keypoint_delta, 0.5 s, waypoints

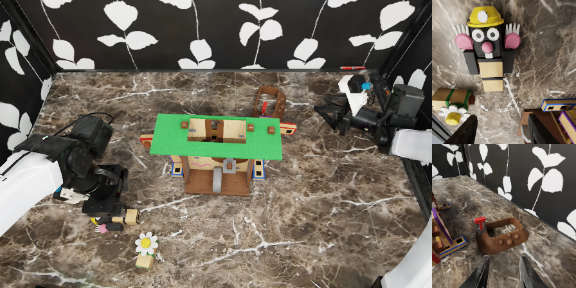R 280 581 485, -74 23 63, 65 -1 76, 35. L -219 614 229, 18 98 4, 3 -5 100, 57. Camera 712, -1 85 53, 100 1 0

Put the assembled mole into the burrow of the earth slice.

R489501506489493480488495493 L497505494493505486496499495
